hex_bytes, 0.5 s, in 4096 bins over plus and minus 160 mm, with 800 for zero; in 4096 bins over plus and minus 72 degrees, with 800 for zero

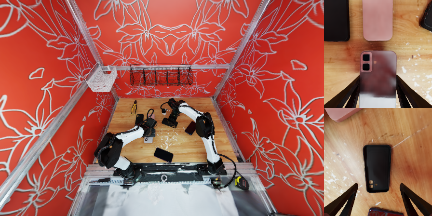R 83 806 541, -18 98 8, 41 0 91, 93. L -120 822 413, -1 93 38, 100 1 1, 71. Camera 867, -1 76 65, 100 1 0

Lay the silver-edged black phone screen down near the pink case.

7F27FC8B08008008000007E38118837FE8037FF5DB
